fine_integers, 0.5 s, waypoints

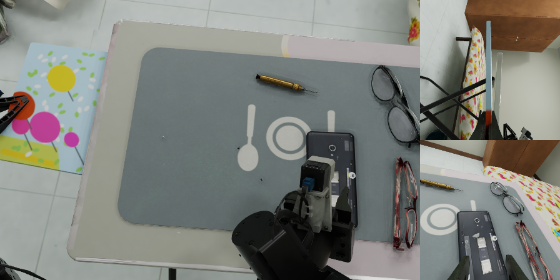R 259 -130 73, 89 -19 -42, -6 -95 31, 41. L 316 382 -22, 78 -62 -6, 9 2 100, 5. Camera -1 -23 860, 35 9 -93, 25 -97 0
25881,-12989,7327,24133,1628,14942,4104,31575,38199,-2248,14780,7761,6274,495

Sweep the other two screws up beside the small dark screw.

26216,-12324,5184,24085,1919,14340,4174,31556,38070,-1755,14575,7634,6212,0
